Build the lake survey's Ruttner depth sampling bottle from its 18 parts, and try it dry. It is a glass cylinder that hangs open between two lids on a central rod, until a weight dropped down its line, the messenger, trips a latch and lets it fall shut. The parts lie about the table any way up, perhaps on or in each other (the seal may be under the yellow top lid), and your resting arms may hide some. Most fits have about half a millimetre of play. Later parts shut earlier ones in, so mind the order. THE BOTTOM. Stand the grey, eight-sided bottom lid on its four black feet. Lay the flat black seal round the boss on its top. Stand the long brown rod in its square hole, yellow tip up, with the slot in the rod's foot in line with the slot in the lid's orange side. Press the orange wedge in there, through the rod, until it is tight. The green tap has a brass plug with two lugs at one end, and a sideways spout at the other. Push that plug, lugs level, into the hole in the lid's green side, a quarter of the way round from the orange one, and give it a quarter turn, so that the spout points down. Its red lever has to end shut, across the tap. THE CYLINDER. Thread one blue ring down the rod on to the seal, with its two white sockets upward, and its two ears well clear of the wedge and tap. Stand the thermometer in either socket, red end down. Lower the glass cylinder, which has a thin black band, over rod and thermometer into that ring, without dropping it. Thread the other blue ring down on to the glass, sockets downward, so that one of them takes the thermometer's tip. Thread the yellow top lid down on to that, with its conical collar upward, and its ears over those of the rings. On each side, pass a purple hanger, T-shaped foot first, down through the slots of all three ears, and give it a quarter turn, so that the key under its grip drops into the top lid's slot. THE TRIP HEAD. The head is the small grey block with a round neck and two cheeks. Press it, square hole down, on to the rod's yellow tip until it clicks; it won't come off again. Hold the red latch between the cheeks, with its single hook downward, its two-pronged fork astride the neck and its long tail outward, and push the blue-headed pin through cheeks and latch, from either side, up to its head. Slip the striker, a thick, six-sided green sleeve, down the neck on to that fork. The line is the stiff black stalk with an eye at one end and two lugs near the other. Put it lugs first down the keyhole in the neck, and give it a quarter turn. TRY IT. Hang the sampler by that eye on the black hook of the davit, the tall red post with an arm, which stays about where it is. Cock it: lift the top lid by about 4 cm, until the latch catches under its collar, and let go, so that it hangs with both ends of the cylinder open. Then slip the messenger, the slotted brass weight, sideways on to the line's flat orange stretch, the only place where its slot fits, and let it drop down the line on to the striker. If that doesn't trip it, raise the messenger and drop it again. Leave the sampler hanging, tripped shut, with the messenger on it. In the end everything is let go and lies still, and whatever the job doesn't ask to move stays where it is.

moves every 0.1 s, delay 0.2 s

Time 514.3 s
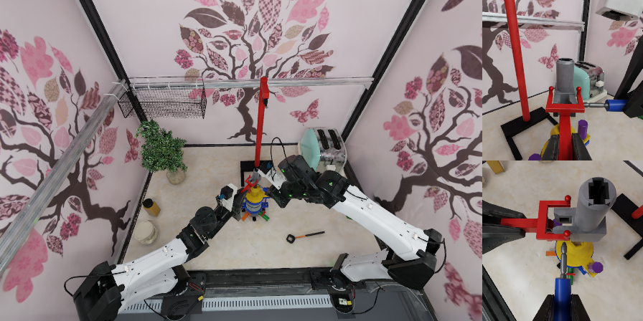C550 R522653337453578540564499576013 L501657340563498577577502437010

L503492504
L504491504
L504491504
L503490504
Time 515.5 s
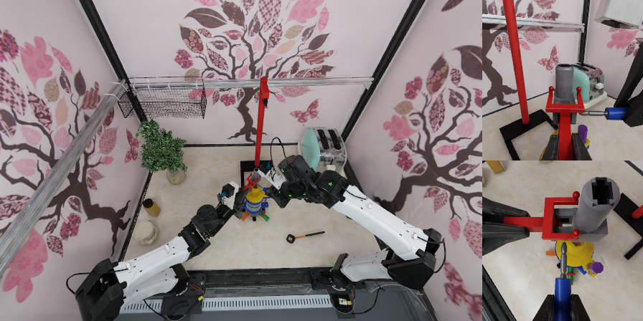C550 R522654337453579540564499576013 L502655341563498577577501437010

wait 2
R501500501499498502490 L501499502499498501491
R501500503497496504490 L503499504498496503491
R501500503497496503490 L504501506498496503491
R499500501498496503490 L504506507497496503491
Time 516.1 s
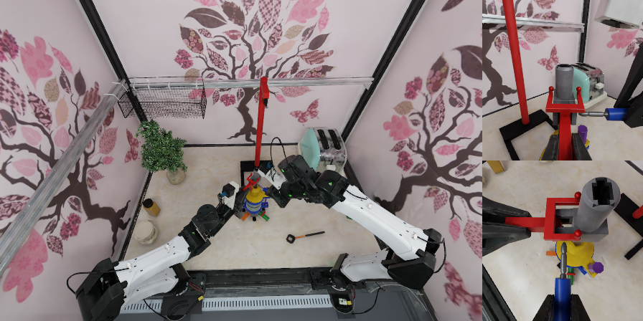C550 R522654337452578540564500577013 L503654342563497578578501437010

R496500498499496502490 L502511504497497504491
R497499499500497501490 L501510502498498503491
R498499500 L500506500498499502491
L500506500498499502491
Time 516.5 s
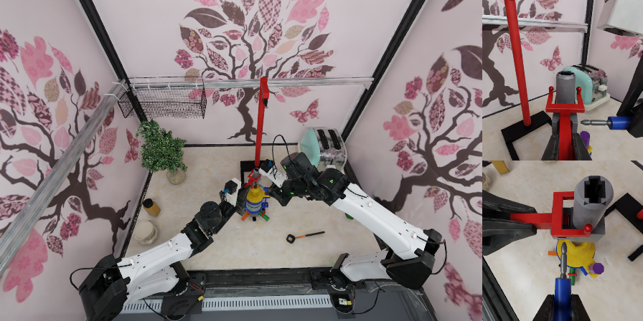C550 R522654338450578537562503578013 L504654344561498579579501439010

L500506500498499502491
L500506500498499502491
L499506500
L499505500
